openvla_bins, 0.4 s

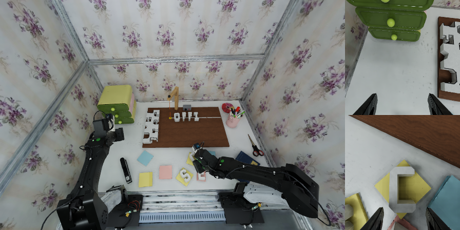R 152 272 830, -24 15 96, 88 -37 28, 55. L -323 102 809, -10 -8 99, 99 -13 9, 68. Camera 866, -2 -64 -77

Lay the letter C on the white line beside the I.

128 133 134 128 128 128 149 128 128 128 128 128 128 181
